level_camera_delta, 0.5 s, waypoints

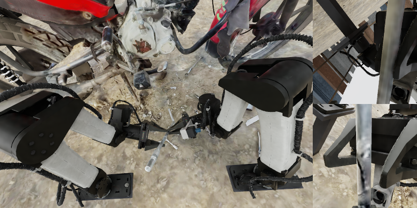R -13 522 192, -96 16 -24, -29 -57 77, 11. L -41 502 159, 97 15 -19, 24 -60 76, 55. Camera 761, -11 84 53, 99 13 0

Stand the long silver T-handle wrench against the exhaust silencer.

R500498502501499501489 L514508512501495500459
